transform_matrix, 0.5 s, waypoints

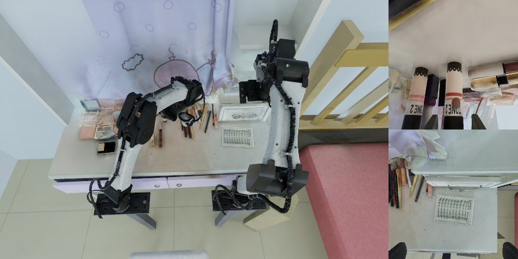R 278 -269 302, 48 1 -88, 2 -100 0, 94. L 380 69 71, 25 53 -81, -91 41 -1, 33. Camera -176 -39 835, 52 -3 -85, -3 -100 1
right matrix: 0.879 0.020 0.477 0.278 0.016 -1.000 0.013 -0.269 0.477 -0.003 -0.879 0.302; gripper: 0.094
left matrix: -0.324 -0.913 0.247 0.380 -0.743 0.407 0.531 0.069 -0.585 -0.012 -0.811 0.071; gripper: 0.033

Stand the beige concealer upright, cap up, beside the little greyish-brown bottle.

right matrix: 0.879 0.021 0.477 0.278 0.017 -1.000 0.013 -0.269 0.477 -0.003 -0.879 0.302
left matrix: -0.284 -0.921 0.267 0.376 -0.764 0.386 0.518 0.052 -0.580 -0.057 -0.813 0.093
